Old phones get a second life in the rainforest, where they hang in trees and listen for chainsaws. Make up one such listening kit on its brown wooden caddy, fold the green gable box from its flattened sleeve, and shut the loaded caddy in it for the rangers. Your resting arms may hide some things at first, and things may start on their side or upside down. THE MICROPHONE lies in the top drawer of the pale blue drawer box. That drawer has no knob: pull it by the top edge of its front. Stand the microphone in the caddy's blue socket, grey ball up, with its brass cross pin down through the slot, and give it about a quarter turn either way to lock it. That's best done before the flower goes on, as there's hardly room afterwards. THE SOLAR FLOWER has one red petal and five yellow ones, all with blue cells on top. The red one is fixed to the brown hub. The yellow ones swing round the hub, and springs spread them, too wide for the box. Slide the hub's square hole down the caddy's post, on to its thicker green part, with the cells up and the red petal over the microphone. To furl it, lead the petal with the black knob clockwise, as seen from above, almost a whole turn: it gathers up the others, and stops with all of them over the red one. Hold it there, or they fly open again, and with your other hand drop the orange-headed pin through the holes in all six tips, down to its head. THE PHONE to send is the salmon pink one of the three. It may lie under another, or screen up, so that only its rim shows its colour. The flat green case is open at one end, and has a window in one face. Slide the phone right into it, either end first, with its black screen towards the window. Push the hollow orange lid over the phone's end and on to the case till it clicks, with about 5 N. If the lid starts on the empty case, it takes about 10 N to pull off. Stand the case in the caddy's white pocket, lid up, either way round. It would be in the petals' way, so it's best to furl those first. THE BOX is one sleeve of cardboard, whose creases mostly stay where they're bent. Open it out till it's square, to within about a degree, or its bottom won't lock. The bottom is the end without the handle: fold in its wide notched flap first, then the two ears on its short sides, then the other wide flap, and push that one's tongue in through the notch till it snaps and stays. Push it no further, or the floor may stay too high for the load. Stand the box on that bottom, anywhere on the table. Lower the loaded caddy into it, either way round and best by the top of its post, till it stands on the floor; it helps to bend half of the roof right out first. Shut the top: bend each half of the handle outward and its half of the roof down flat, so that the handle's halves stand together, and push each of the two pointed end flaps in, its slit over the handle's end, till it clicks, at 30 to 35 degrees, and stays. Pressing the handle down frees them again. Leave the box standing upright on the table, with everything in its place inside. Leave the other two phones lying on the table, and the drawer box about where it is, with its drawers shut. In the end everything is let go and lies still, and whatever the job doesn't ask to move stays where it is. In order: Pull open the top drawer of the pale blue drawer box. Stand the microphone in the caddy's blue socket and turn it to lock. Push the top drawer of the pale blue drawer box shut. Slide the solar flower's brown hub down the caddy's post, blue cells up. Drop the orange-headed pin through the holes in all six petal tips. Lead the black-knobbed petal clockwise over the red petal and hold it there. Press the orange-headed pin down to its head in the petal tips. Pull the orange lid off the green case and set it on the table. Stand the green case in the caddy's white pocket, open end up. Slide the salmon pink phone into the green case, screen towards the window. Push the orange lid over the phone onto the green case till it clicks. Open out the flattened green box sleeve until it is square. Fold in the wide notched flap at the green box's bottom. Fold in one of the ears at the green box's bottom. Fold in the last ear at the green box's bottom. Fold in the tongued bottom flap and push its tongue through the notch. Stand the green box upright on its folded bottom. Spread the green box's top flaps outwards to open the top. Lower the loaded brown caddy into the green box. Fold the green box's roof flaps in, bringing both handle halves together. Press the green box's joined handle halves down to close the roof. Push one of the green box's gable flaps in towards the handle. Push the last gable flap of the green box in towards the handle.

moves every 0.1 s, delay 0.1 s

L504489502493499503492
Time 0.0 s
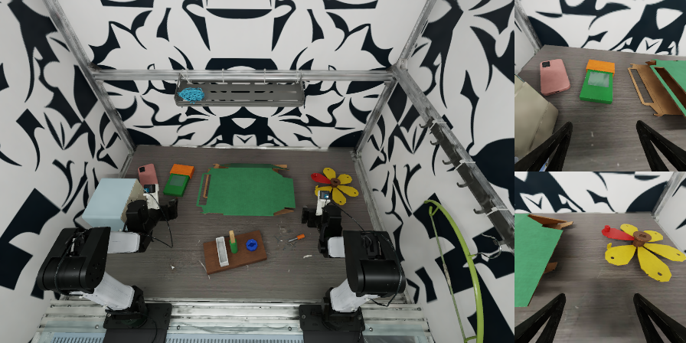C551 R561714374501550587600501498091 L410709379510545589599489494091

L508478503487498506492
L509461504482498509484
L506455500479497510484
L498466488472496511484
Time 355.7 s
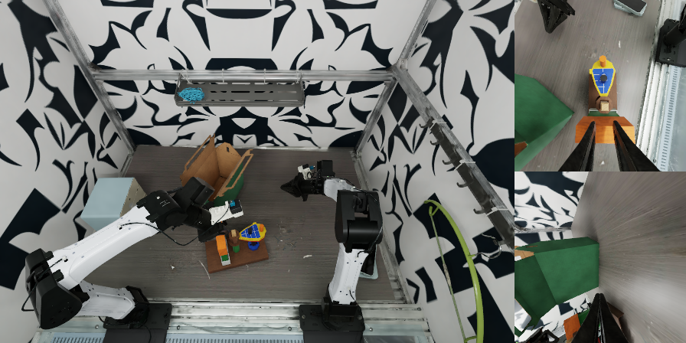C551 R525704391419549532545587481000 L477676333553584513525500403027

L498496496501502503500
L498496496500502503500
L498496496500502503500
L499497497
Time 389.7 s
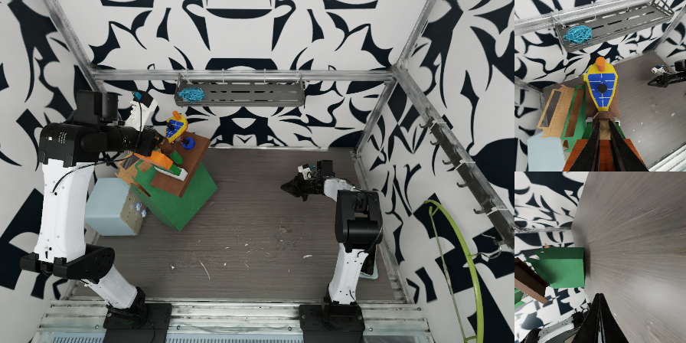C551 R525704391419549532545587481000 L432620375531565569591499459014

L500499496
L501497495
L500496495
L500497496
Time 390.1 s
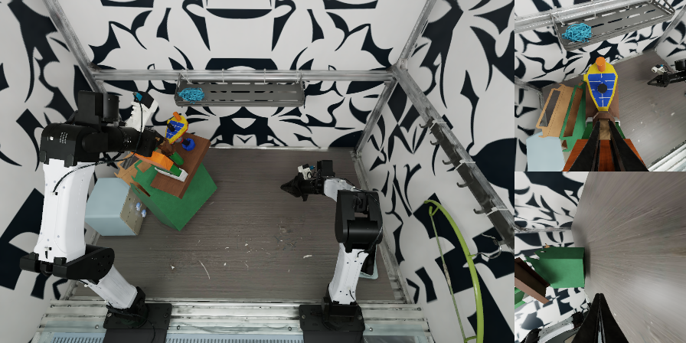C551 R525704391419549532545587481000 L432620374532566569591499459014

L500498497
hold
L500503501
L500503501
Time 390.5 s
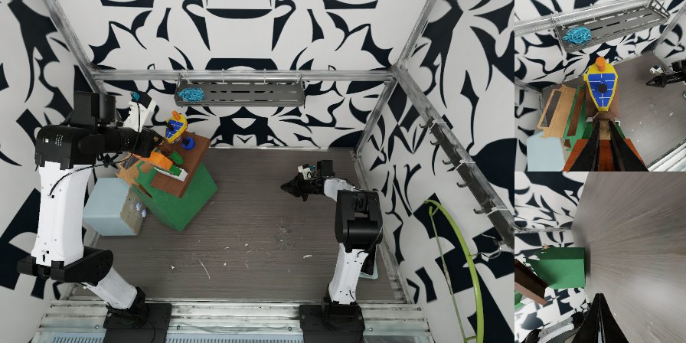C551 R525704391419549532545587481000 L432619373532564569591499459014

L500503501
L504503499
L507503497
L511502494
L511501493
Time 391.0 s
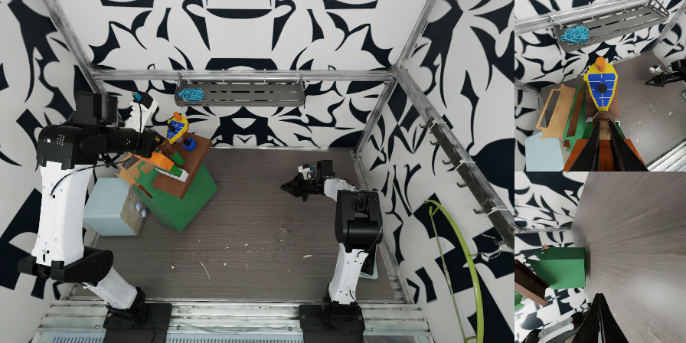C551 R525704391419549532545587481000 L434620373533565568591498458014

L509498492
L507497492501497501490
L506496493501497502490
L506497493501497502490
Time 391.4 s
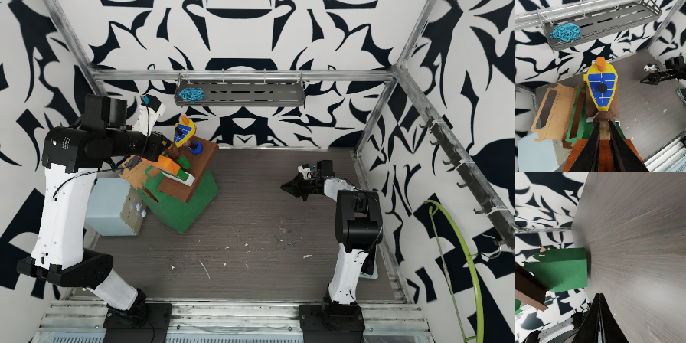C551 R525704391419549532545587481000 L439620370535566567590497456014

L506498494501496502490
L505498493501496502490
L505498492501496502490
L504498493501496502490
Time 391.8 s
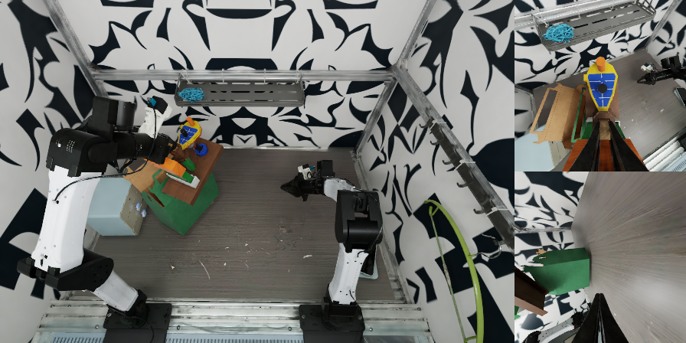C551 R525704391419549532545587481000 L443619368535566567590497456014

L504499494501496502490
L503500494501496502490
L503500494501495502490
L504499495501495502490
